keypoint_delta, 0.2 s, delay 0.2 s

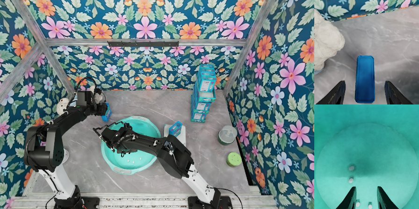R -144 845 383, 6 93 35, 100 -8 6, 33. L -332 782 610, 16 71 69, 97 0 -23, 60. Camera 905, 0 78 63, 100 0 0

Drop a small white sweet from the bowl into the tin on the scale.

R487526494475492503465501512 L500500500504500499496500501
